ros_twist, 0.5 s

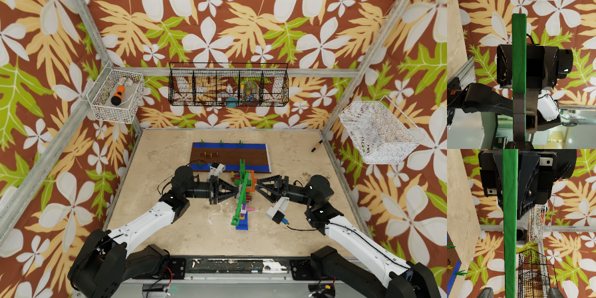R 219 -65 269, 25 97 0, -1 1 100, 39. L 200 19 260, -2 -100 -3, 2 -3 100, 8. Camera -109 64 874, 63 0 -78, 0 -100 1

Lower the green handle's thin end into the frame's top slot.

right_twist: {linear: {x: -0.003, y: 0.001, z: 0.000}, angular: {x: 0.00, y: 0.00, z: 0.02}}
right_gripper: {position: 0.039}
left_twist: {linear: {x: 0.000, y: 0.000, z: 0.000}, angular: {x: 0.00, y: 0.00, z: 0.00}}
left_gripper: {position: 0.000}
